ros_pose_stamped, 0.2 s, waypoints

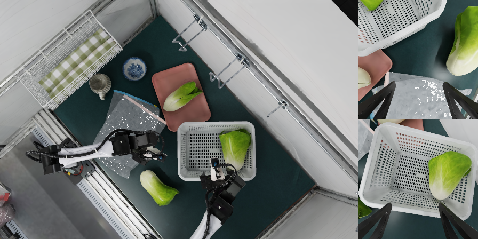R 453 -169 174, 29 39 -88, 85 -52 5, 93. L 311 85 137, 17 -38 -91, -93 -36 -3, 93. Camera 420 9 1398, 6 8 -100, 74 -67 -1
right_pose: {position: {x: 0.4531, y: -0.1690, z: 0.1738}, orientation: {x: -0.841, y: -0.481, z: -0.228, w: 0.099}}
right_gripper: {position: 0.0931}
left_pose: {position: {x: 0.3106, y: 0.0854, z: 0.1365}, orientation: {x: 0.805, y: -0.554, z: 0.182, w: 0.110}}
left_gripper: {position: 0.0929}

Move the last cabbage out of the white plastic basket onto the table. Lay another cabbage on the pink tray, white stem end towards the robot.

right_pose: {position: {x: 0.4968, y: -0.1970, z: 0.1721}, orientation: {x: -0.854, y: -0.445, z: -0.260, w: 0.071}}
right_gripper: {position: 0.0934}
left_pose: {position: {x: 0.2540, y: 0.0541, z: 0.1472}, orientation: {x: 0.740, y: -0.628, z: 0.180, w: 0.163}}
left_gripper: {position: 0.0934}
